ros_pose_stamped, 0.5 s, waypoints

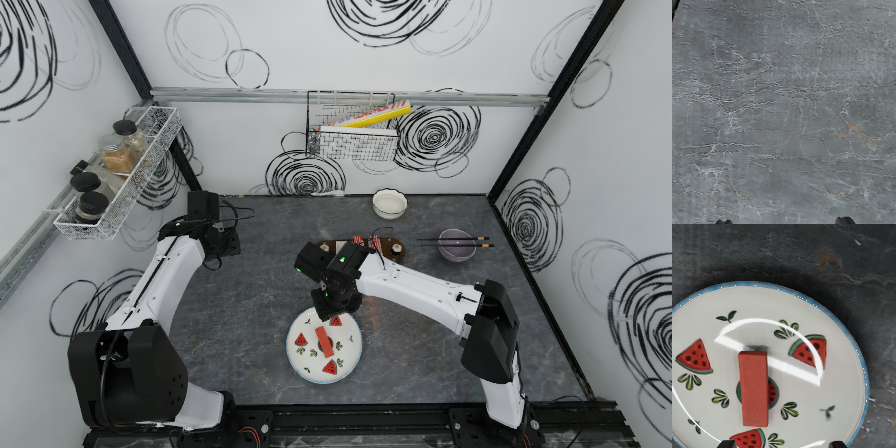R 231 65 121, 7 12 -99, 37 -92 -9, 44. L 385 354 175, 50 15 -85, 28 -96 -1, 47. Camera -57 67 800, 64 -2 -77, -1 -100 1
right_pose: {position: {x: 0.2313, y: 0.0653, z: 0.1208}, orientation: {x: -0.980, y: -0.186, z: -0.047, w: 0.054}}
right_gripper: {position: 0.0440}
left_pose: {position: {x: 0.3853, y: 0.3536, z: 0.1750}, orientation: {x: -0.952, y: -0.135, z: -0.270, w: 0.042}}
left_gripper: {position: 0.0471}

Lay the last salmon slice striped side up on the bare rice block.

right_pose: {position: {x: 0.2118, y: 0.0793, z: 0.1084}, orientation: {x: -0.982, y: -0.189, z: -0.009, w: 0.012}}
right_gripper: {position: 0.0436}
left_pose: {position: {x: 0.3812, y: 0.3808, z: 0.1902}, orientation: {x: -0.951, y: -0.110, z: -0.288, w: 0.030}}
left_gripper: {position: 0.0470}
